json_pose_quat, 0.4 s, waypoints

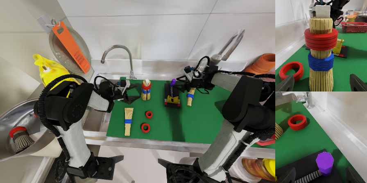R 488 -226 73, 40 80 -45, 87 -48 -8, 74. L 387 38 96, 28 -96 -3, -96 -28 1, 81. Camera 78 -2 556, 55 7 -83, 7 -100 -3
{"right": {"position": [0.488, -0.226, 0.073], "rotation": [0.294, -0.743, -0.416, -0.434], "gripper": 0.074}, "left": {"position": [0.387, 0.038, 0.096], "rotation": [0.419, 0.576, -0.430, 0.555], "gripper": 0.081}}

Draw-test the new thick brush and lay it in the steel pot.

{"right": {"position": [0.496, -0.226, 0.085], "rotation": [0.288, -0.719, -0.432, -0.463], "gripper": 0.075}}
